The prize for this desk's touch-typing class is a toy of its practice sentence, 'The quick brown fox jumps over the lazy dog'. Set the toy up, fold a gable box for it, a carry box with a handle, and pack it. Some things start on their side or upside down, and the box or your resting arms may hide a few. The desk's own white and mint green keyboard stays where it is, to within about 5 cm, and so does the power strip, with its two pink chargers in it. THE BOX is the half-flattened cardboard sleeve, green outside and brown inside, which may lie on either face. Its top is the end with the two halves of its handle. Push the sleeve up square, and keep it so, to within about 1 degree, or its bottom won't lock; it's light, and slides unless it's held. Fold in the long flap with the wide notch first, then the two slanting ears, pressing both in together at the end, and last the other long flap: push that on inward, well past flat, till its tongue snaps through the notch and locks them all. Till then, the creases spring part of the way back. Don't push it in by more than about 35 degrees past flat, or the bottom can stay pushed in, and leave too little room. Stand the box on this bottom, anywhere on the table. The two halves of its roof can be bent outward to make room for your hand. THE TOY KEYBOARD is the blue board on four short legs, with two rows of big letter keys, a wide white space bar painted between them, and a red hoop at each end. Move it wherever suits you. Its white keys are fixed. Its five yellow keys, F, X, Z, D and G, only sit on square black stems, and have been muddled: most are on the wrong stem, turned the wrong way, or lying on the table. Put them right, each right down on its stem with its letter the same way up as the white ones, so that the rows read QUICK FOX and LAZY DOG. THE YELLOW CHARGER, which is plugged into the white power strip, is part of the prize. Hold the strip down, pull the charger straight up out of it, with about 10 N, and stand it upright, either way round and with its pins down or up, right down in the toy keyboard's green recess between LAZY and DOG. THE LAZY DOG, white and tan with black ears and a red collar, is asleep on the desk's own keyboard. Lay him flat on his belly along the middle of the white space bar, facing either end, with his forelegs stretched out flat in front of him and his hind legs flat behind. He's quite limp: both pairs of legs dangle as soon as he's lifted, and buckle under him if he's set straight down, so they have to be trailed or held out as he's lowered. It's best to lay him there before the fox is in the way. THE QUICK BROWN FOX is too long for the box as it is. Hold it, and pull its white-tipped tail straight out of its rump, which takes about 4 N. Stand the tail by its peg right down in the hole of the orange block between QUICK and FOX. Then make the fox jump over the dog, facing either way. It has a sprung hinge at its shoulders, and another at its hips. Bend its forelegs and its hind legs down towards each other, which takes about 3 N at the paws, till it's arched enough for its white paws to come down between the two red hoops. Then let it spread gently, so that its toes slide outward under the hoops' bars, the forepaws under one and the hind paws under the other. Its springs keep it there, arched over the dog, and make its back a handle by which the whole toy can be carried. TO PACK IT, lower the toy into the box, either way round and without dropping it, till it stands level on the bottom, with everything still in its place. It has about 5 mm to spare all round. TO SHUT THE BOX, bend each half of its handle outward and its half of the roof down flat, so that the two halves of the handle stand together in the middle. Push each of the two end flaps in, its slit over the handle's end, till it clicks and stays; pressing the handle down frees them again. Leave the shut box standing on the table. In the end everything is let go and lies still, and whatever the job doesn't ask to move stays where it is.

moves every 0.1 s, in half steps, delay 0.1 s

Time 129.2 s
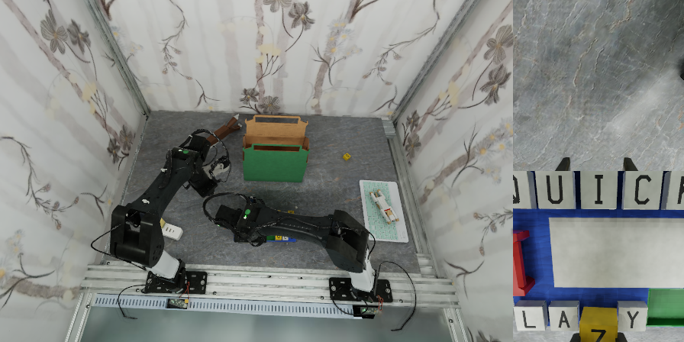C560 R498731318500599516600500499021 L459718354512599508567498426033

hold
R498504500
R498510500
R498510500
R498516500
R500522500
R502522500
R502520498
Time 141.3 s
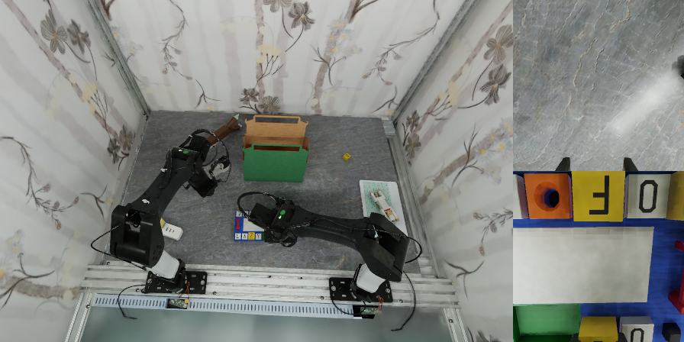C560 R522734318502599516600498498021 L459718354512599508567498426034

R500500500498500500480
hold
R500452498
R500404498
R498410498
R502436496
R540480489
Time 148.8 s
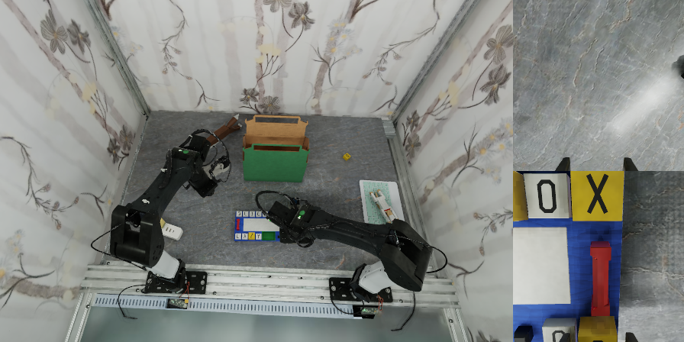C560 R535734318502599517600498499033 L459718354512599508567498426034

R500400502
R500404502
R504432498
R546472503498512498505
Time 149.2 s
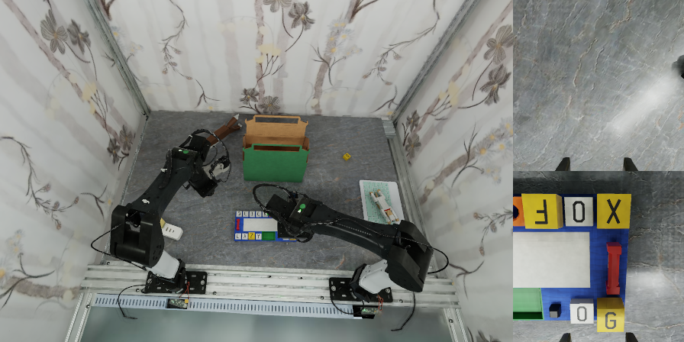C560 R532724320501598518600499499033 L459718354512599508567498426034

R572490517498524496505
R576490527502528498500
R583492535504534498500
R579492539504536500500
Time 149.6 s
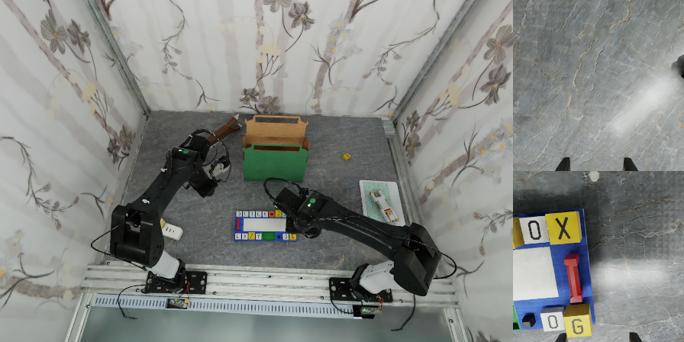C560 R540723323504599516599498489038 L459718354512599508567498426034

R569492537506532500500
R567492543506532500500
R565492549508534498500
R561492547508532498500
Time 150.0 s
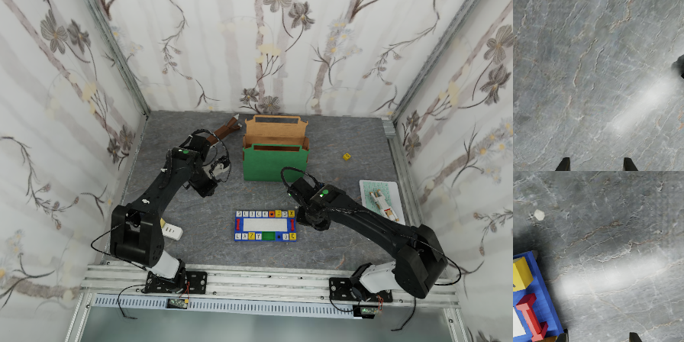C560 R551724329507599515596497471038 L459718354512599508567498426034

R561494553510532498500
R561496559510532498500
R559498561508532498500
R559498567508530496500
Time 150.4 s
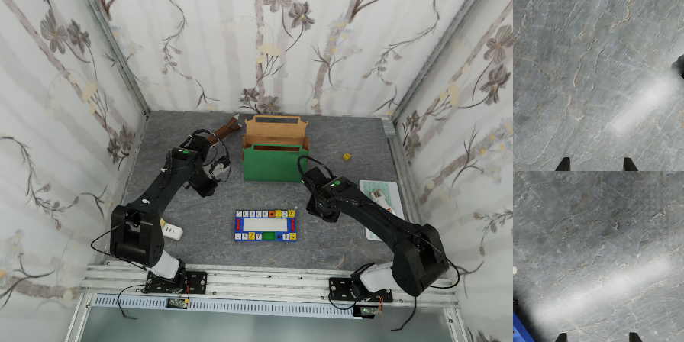C560 R560725336511598515589497455038 L459718354512599508567498426034

R555492575512528496500
R557488583514530496500
R559486587514528496500
R559488589512526496500
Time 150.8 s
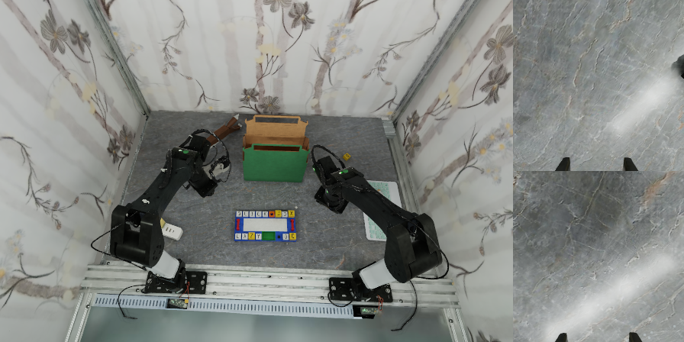C560 R569727345515598514580496440038 L459718354512599508567498426034

R557488589512524496500
R541488563510514496500
R539488563510512494500
R541488569508512494500
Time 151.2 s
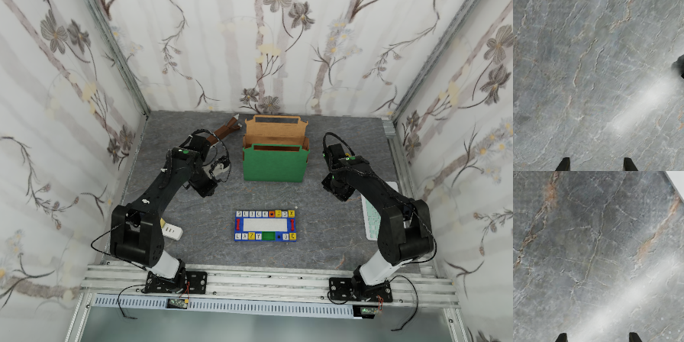C560 R577727356517597514573497431038 L459718354512599508567498426034

R551488587510516494500
R543490563508512494500
R541488563508510494500
R539488569506510494500
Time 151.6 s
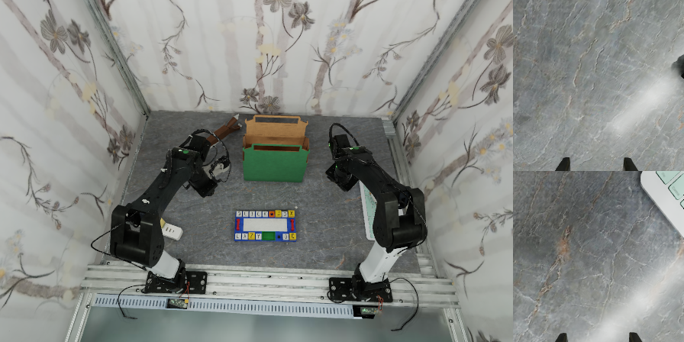C560 R582728366519597515568498427038 L459718354512599508567498426034

R547488587508512492500
R541492559504510492500
R539492553502508492500
R539490559502506492500
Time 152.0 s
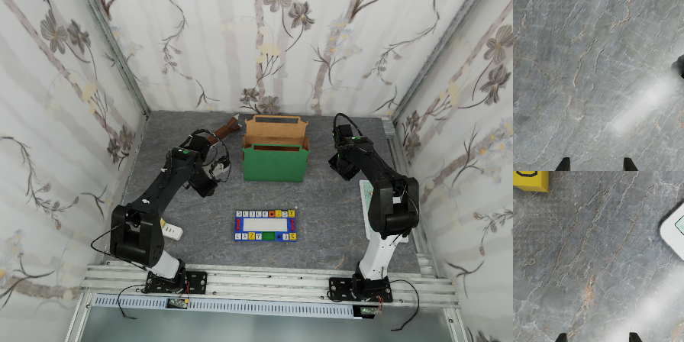C560 R586729377521596516564499423038 L459718354512599508567498426034

R545490581504508492500
R539492555502506494500
R537494553500506492500
R531494552500504492500
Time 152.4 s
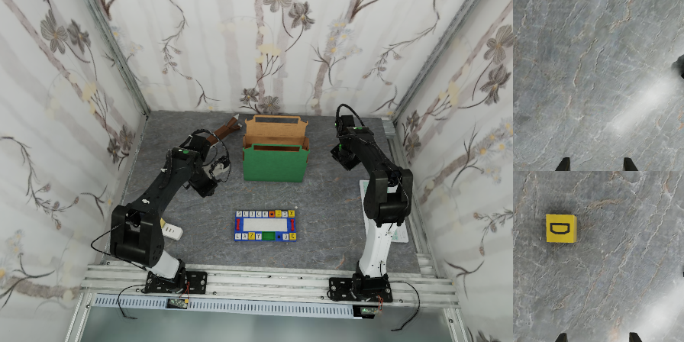C560 R590729388523596518562500421038 L459718354512599508567498426034

R531492564502504492500
R531496554500504494500
R528494528498504494500
R526500518496504494500
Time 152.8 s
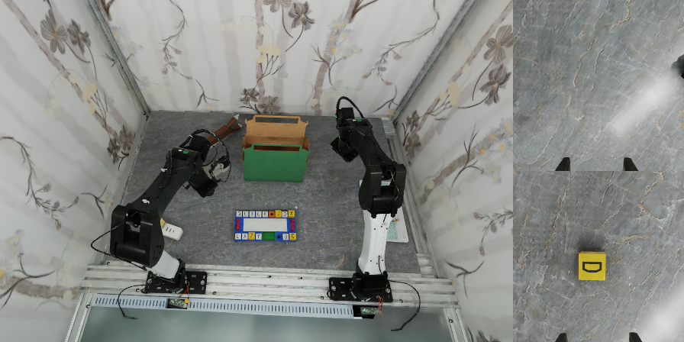C560 R592730399524595519561501421038 L459718354512599508567498426034

R522504512496502494500
R522506518498502494500
R522508518500502494500
R522504516500504494500
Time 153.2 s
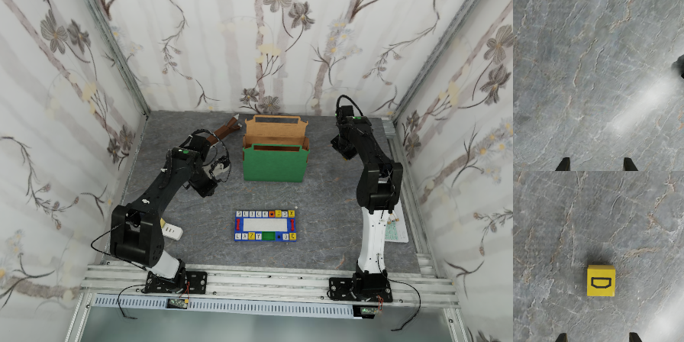C560 R593732401524595518561499421038 L459718354512599508567498426034

R522500518500504494500
R522498518502504494500
R522500516
R522500510
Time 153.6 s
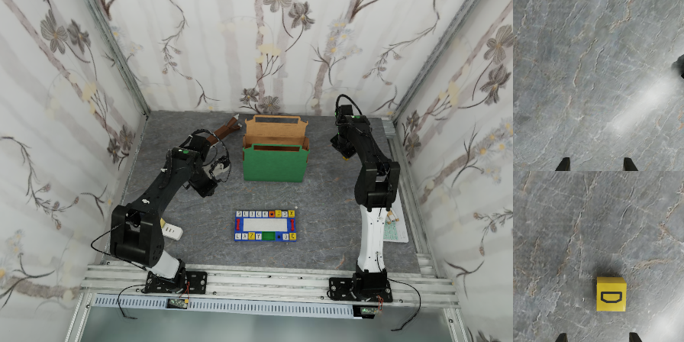C560 R593734404525595518561499421038 L459718354512599508567498426034

R520496508
R520494504
R518492502
R518492502
